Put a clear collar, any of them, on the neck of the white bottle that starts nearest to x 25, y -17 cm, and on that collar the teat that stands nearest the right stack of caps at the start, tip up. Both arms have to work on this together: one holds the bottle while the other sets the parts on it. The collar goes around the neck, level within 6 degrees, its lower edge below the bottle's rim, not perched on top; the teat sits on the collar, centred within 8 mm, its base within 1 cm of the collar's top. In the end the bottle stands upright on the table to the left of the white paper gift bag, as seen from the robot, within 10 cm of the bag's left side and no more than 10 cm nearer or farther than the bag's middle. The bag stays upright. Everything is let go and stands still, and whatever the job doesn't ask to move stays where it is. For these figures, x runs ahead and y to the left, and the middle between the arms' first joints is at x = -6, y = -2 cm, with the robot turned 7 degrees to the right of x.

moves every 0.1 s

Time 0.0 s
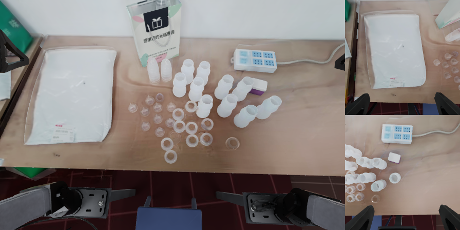C567 R590561304502589546600500495092 L411559309500587549600501498092

R496504498500498500500 L508504499502501499500
R493508496500497500500 L516508498504502499500
R488514493501494500500 L528513496508503498500
R483513492503492500500 L536510495513504497500
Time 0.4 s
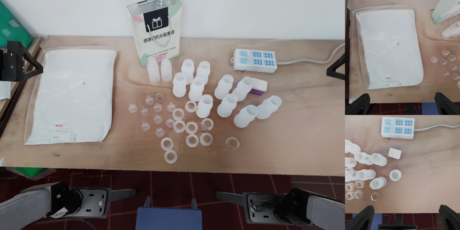C567 R589567303501591542600501496092 L417565307504588548600500493092

R480510492505490499500 L538507497516503496500
R478510493505489500493 L537506500517502496493
R477513494505488500493 L537508503517501495493
R476515494505488500500 L537509504517501495500
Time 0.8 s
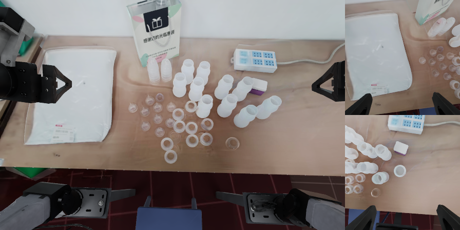C567 R583573299498591542600500505086 L431572304511582556599498484086

R481509497505490501500 L526502507515499495500
R481508497505490501500 L526500508516498495500
R480509497505490501500 L528501507517498494500
R476515493504488501500 L536507503517500494500
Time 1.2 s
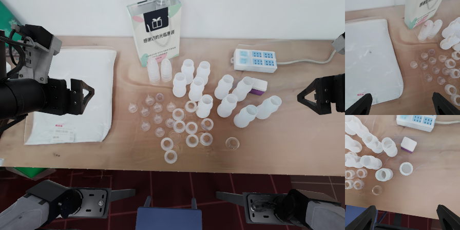C567 R578579296494591542599500514086 L442578302516576563598497479086

R480509495505491501500 L526500504515498494500
R481509496505491501494 L525498507516497493494
R480510496505490501494 L529499507516498493494
R477515494504489502500 L536505503517500493500
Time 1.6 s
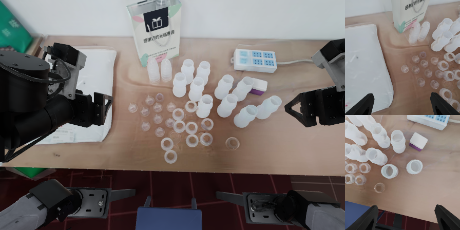C567 R573584293491590542598500522080 L452583301520570568596498474080

R482510495504491502500 L527499505515498493500
R481510496505491502500 L526497507516497491500
R480511496505490502500 L529496507517497490500
R476516493504488502500 L537501503517500490500
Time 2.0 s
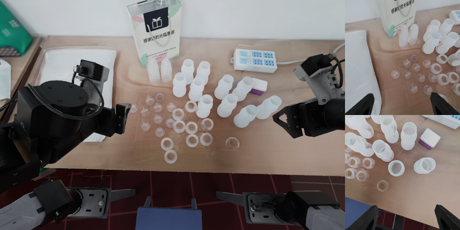C567 R568590290487590541595500530080 L462589299525563574595498469080

R481510495504491502500 L529497504514499491500
R481510496504491502493 L529497507514498490493
R480511496504491502493 L533500506515498490493
R477516493504490502500 L540506502515501490500
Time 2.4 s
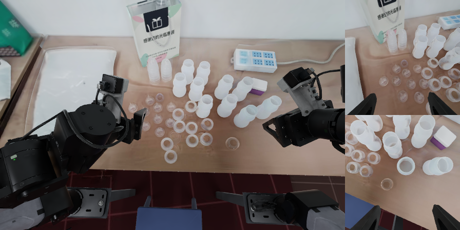C567 R564595288484590540593500537074 L470592299530555578594498466074

R482511495504492502500 L531501503513500491500
R483511496504493502500 L531496504514499489500
R483512498504493502500 L534495504515499488500
R481518495503491502500 L541503500515501489500
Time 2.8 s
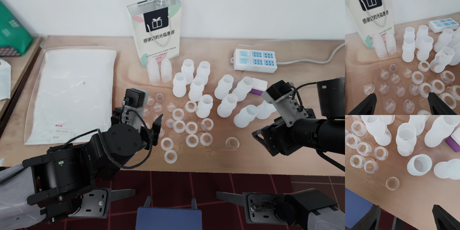C567 R558601285479590539588500547074 L481598297535547581592499461074

R486513497503494502500 L531499501512500490500
R487513499504494503494 L531496503513501488494
R486515500505492503494 L534494504515501488494
R484521498504490503500 L540503501516503490500
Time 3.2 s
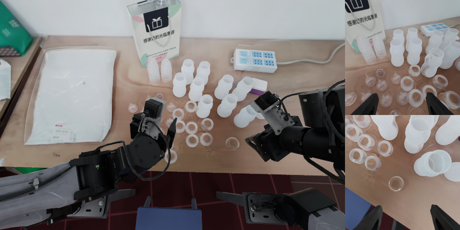C567 R556608283477590537585500552069 L491603297539538584591498458068

R486514499504491503500 L531499500513503491500
R487514501504490503500 L531495504514503489500
R487516502505489503500 L533493507515503487500
R487521500504488503500 L537502507515504489500
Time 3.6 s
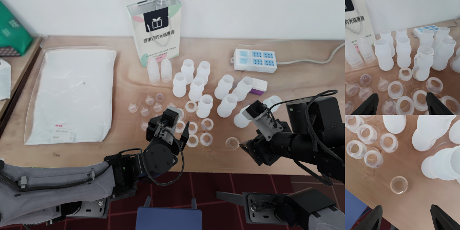C567 R553617281474590535581500559069 L502613297544530585588502453068

R488516501503489503500 L532496504513504490500
R489512503504490503500 L532485506513504487500
R490511504504491503500 L532478507513503485500
R492512503503491503500 L530484507512503487500
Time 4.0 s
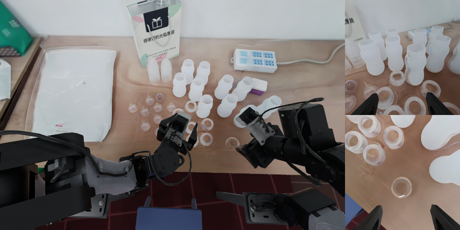C567 R552623280471590534576500565069 L509618299548521585587503450068

R493510503503492503500 L524488506510503490500
R493506503503493503500 L520487505508503491500
R493505503503494503500 L518486505507503492500
R494504502502495503500 L517489504506503493500
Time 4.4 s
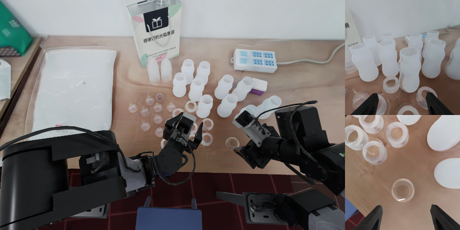C567 R551626281469589533573499568069 L513618300550514586586503449068

R495505501501495503500 L515492503506503494500
R495504501501496503500 L514495503505503495500
R495505501501496503500 L514495503505503495500
R495503500501496503500 L513493503504503495500
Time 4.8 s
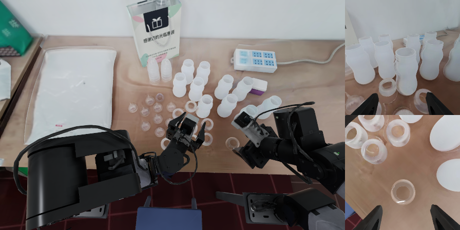C567 R551628281468589533572500570069 L515619301551511585586503449068

R495501500501497502500 L511491503504503495500
R495499500501497502500 L508490502503503496500
R495499500501497502500 L507491502503502496500
R496499500501498502500 L507493502502502497500
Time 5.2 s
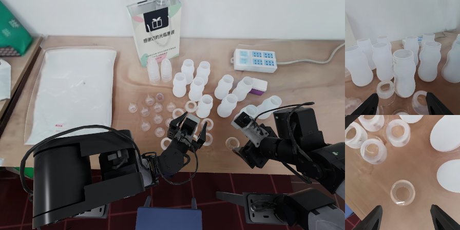C567 R551629281468589533571499570069 L516619301552509585585502448068

R496499500501498502500 L506493503502502497500
R497499500500498502500 L506493503502502497500
R497500499500498502500 L506493503502502497500
R496500499500498502500 L506493503502502497500
R496499499500498502500 L506493503502501497500
R496499499500498502500 L506493503502501497500
R496499499500498502500 L506493503502501497500
R496499499500498502500 L506494503502501497500
R496499499500498502500 L505494503502501497500
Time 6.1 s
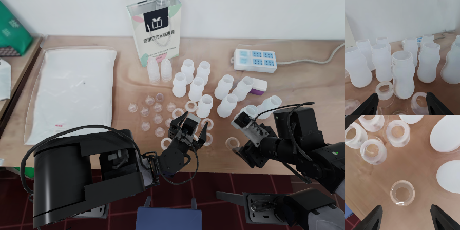C567 R551629281468589533571499570069 L517618301552509585585502448068

R496499499500498502500 L504495502502501498500
R496499499500498502500 L503496502
R496499499500498502500 L503496502
R497499499 L503497502
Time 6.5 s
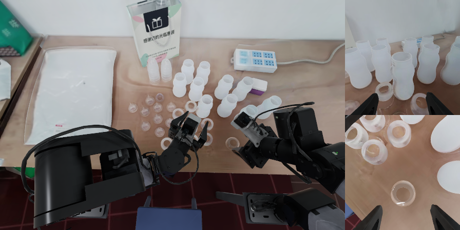C567 R551628281467588533571500571069 L517618301552508585585502447068

R497500499 L503496502
L503497502
L503497502
L503496502
L503497502
L503497502
L503496502
L503496502
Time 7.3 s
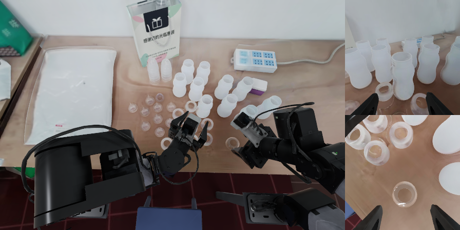C567 R550628281466588533570500571069 L517618301552508585585502447068

L503497502
R494508504 L503497502
R489516509 L503497502
R488522509 L503496502
R492523510 L503497502
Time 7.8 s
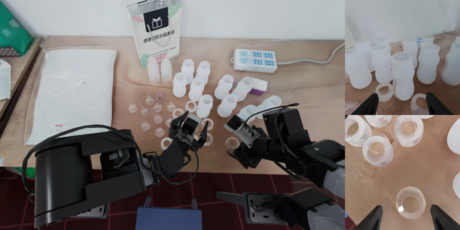C567 R548635280465589528567503574069 L517618301552508585585502447068

R496515511504504501500 L503497501
R498508513505504501500 L503497501
R499503511505504500500 L503497501
R501502506502503499500 L503497501
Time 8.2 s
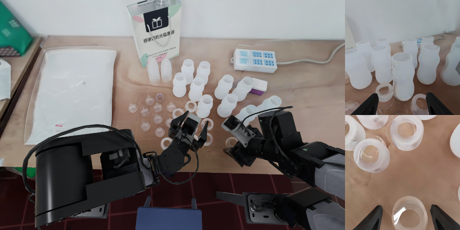C567 R546638283464587532568501574068 L517618301552508585585502448068

R502502502500503499460 L503497501
R503502501500503498460 L503497501
R503502501500503498460 L502498501
R503502501500503498460
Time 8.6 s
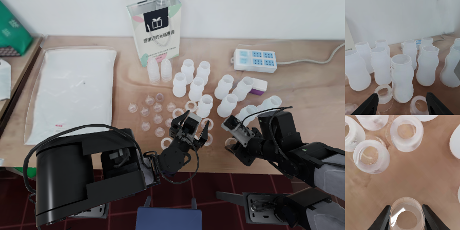C567 R546638283463587532568501574044 L518617301553507585585502447068

R503502501499503498460
R503502501499503498460
R504491502500499499490 L506501511
R505480503500494500490 L512502523
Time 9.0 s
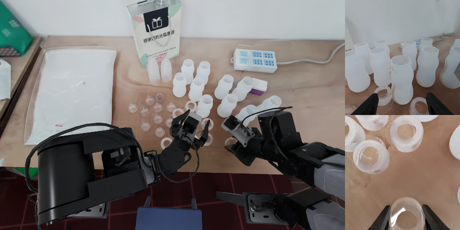C567 R546637283463587532567501574044 L519617303553505585585501447068

R506466504500488501490 L516503529
R504453506501483503490 L517506528
R501459501500482503490 L514510518498502504500
R500461493497480503490 L512513511498503506500
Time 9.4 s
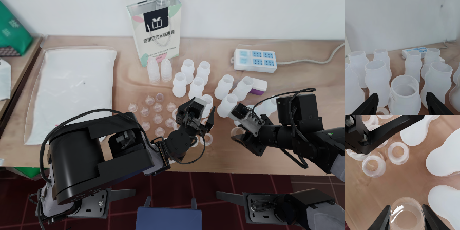C567 R548625289457585532559499581044 L523615313552502585585498448068

R500462489496478503490 L509513507497502506500
R500465490496480503490 L507513505497502506500
R496464493496478503490 L504512502498501506500
R493464493494476504490 L502512500498501505500
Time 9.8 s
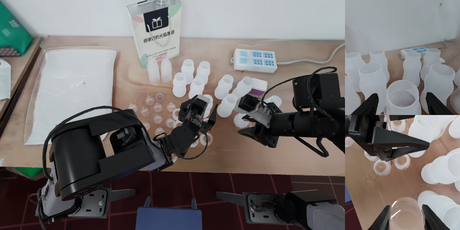C567 R549615291451583527545498589044 L525615314553502585585498447068

R494472492494481503490 L501512499498501505500
R491471497495480504490 L501511499498500505500
R487471498495478505490 L500509500498500504500
R481469509495476506490 L500509500498500504500
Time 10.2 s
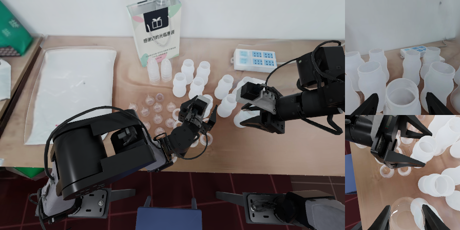C567 R547605296444582515524499597044 L525616314553503585585499447068

R477469514496475506490 L500509500498500504500
R482479503495481505490 L500509500498500504500
R478483502495481505490 L500509500498500504500
R475485504494481505490 L500508500498500504500
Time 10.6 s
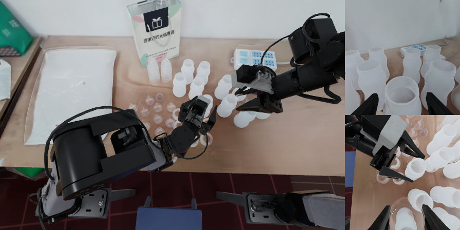C567 R542599304440580506505497600044 L525617314553505584585500447068

R475485508494483504490 L500506500
R476487508494483504490 L500503500
R479488503493484504490
R480488503493485504490
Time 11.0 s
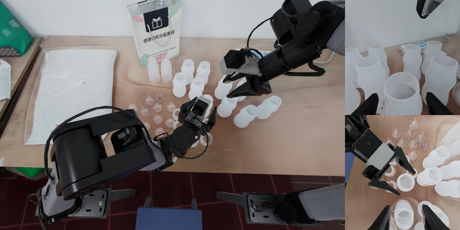C567 R535596313437578497489495599044 L525618314553507584585501447068

R483490499493487503490
R485495492492490502490
R487499487492493502490
R488502486491495501490
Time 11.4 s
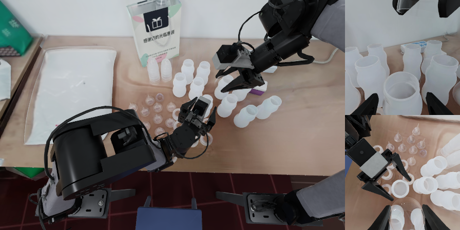C567 R531596315437577492480494598044 L525619314553507584585502447068

R489503487492497501490 L501498500
R490504489492497501490 L501498500
R490503490493498501490
R490505492493498501490
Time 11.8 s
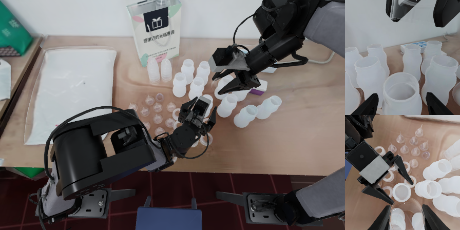C567 R529597315437577489478496597044 L525618314553507584585502447068

R491504493493498501490
R493502494494499501490
R495500494494499501490
R495498494495499502490
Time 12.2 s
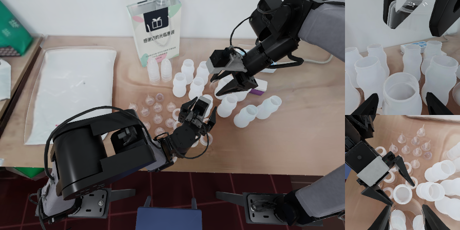C567 R528598314437577487477497597044 L525618314553507584585502447068

R495498494495499502490
R495498494495499501490
R496498494495499501490
R496498494495499501490
R496498494495499501490
R496498494495499501490
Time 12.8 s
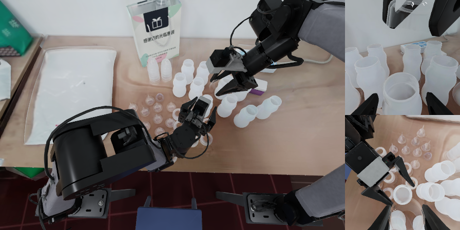C567 R528598314437577487477497597044 L525618314553507584585502447068

R496498494495499501490
R496498494496500501490
R498497493496500500490
R499498493496500500490
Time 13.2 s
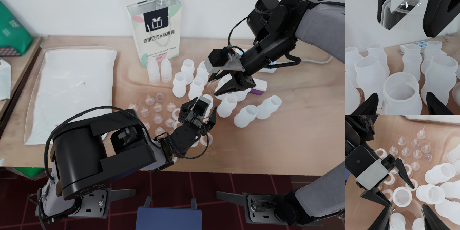C567 R526598314436576486476498597044 L525618314553507584585502447068

R501498494497500500490
R500498494497500500490
R501498495497500500490
R501498495497500500490
R501498495
R501499495
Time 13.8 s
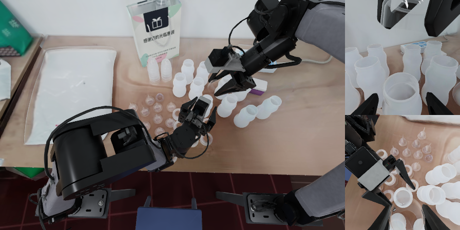C567 R526598314436575485476499597044 L525618314553507584585502447068

R501499496
R501499496
R501499497
R501499497
R501499497
R501499497
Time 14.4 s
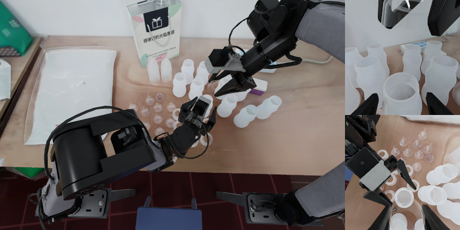C567 R526598313436575485476500597044 L525618314553507584585502447068

R501499498 L500499500500500499460
R501499498 L500499500500500499460
R501499498 L500499500500500500460
R501500497 L500499500500500500460
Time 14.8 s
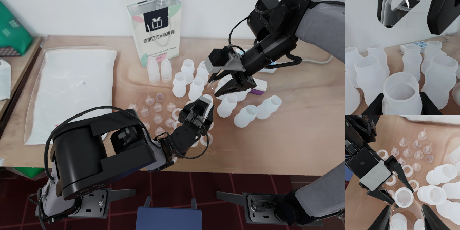C567 R526598313436575485476499597044 L525618314553507584585502447049

R501500497 L500499500500500500460
R501500498
R501500498
R501500498
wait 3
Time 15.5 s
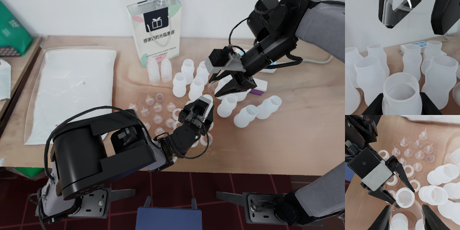C567 R527598313436575484476500597044 L525618314553507584585502447049

hold
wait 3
R498502500
R495504500
R493506500
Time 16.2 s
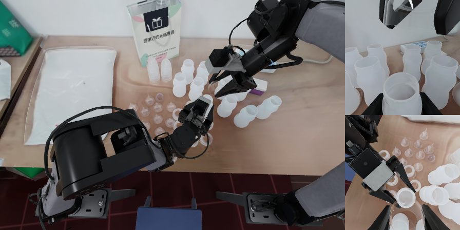C567 R526598313436575483476501597044 L525618314553507584585502447049

R493506500
R494509501
R496512502
R497515502
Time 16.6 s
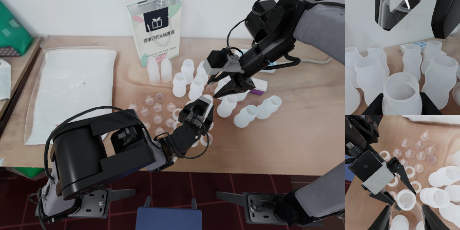C567 R526598312436575483475501597044 L525618314553507584585502447049

R497517502
R497514503
R497513503
R497514503
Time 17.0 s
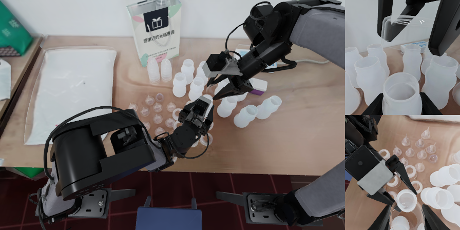C567 R526601312436575482475501597044 L525618314553507584585502447049

R497515502
R497516503
R497513503
R497514503
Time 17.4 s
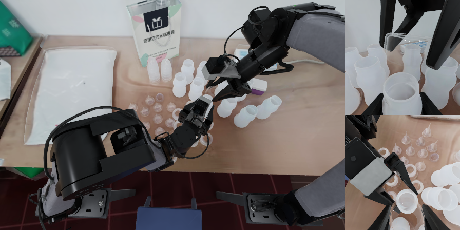C567 R526603312436575482475501597044 L525618314553507584585502447049

R497514502
R497516502
R497517502
R497514503
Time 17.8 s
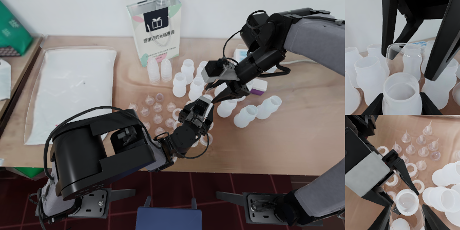C567 R525606312436575482475501597044 L525618314553507584585502447049

R497513503
R498515502
R498517501
R500500500500500500490
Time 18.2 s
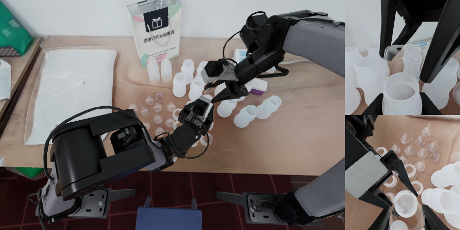C567 R525606312435574483475500597044 L525618314553507584585501447049

R500500500
R501500500
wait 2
R499502500500501498490 L500500500
R497504500500502497490 L500501500
R495506500500502497490
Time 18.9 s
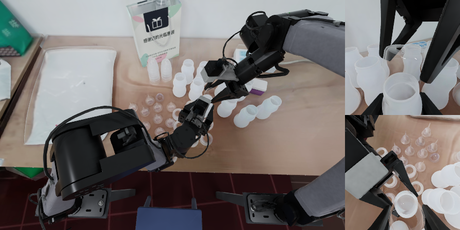C567 R525606312435574483475501597044 L525618314553507584585501447049

R493507499500502497490
R492508499501502497490
R492509499501501497490
R495510499502502492490
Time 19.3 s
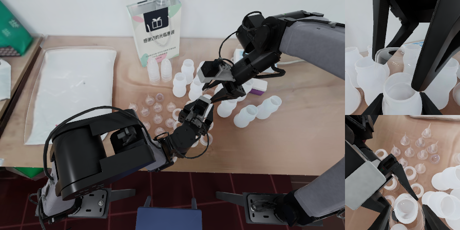C567 R523606312435574483476501597044 L525618314553507585585501447049

R496510499503501488490
R496511499505501484490
R497511500506500481490
R500512500506500480490
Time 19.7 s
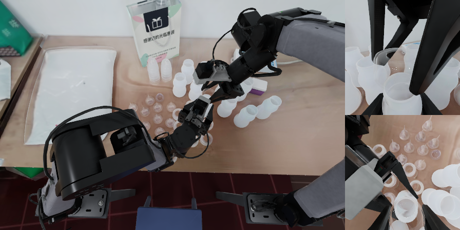C567 R522607312443581485476501597044 L525618315552507585585501448049

R502512500505500480490
R504512499504500483490 L502501498
R506511499504501485490 L503501498
R506511499503501488490 L503500498
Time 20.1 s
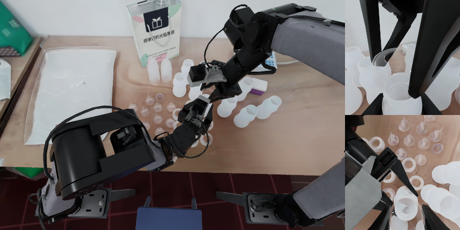C567 R522607312452587487476501597044 L525618315552507585585501448049

R506510499502501490490 L503500498
R506510499502501491490 L503500498
R506510499502501492490 L503500498
R506510499501501492490 L503500498
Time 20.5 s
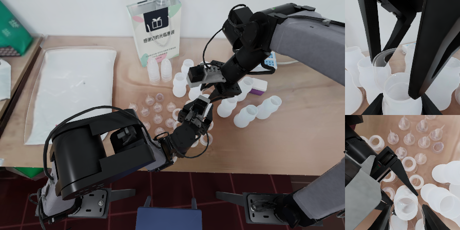C567 R522607312453588488476501597044 L525618315552507585585501448049

R506510499501501492490 L502500498
R506510499501501492490 L502500498
R506510499501501493490 L502500498
R506510499501501493490 L502500499
R505510499501501493490
R505509499501501493490
R505509499501501493490 L502500499
R505509499501501493490 L502500498
R505509499501501493490 L502500499
R505509500501501493490
R505509499501501493490
R505509499501501493490 L502500499
R505509499501501493490 L502500499
R505509500501501493490
R503505500501501496490
R501501500500500500490
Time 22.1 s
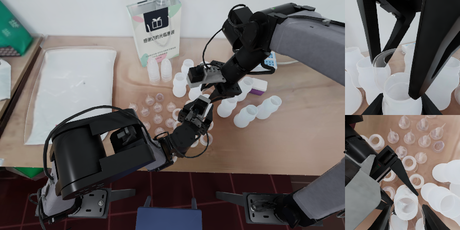C567 R522608312454588488476501597044 L525618315552507585585502447049

R500501500500500500517
R500501500500500499517
R500501500500500499516
L496503502
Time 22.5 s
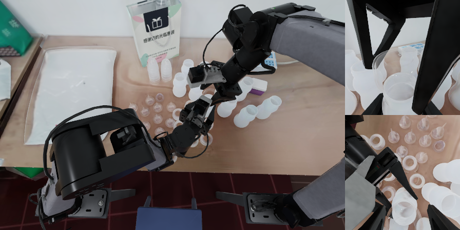C567 R523608312454588487476502597060 L527617314556505583583500444049

L494505503499496501490
L494506503499496502490
R505489504500500503500 L494506503499496502490
R512478506499501507500 L494506503499496502490
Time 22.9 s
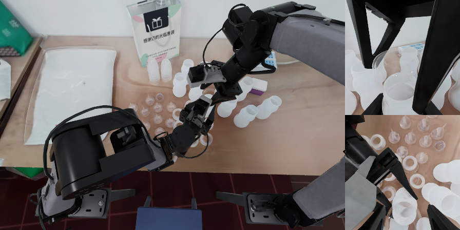C567 R523606312454588487475501597060 L527617314556505583583500444049

R513471508499508507490 L494506503499496502490
R514470508499516504490 L494506503499496502490
R509470508500521502484 L494506503499496502490
R507463513503526501489 L494507502499497502490
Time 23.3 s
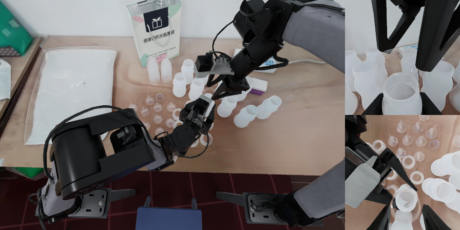C567 R526601313450586487487507599043 L526617314555505584584500445049

R504460516505529501484 L495506501499498502490
R501463519507531500490 L496506501
R495473520506532499494 L496505500
R492482522506533498500 L497506500
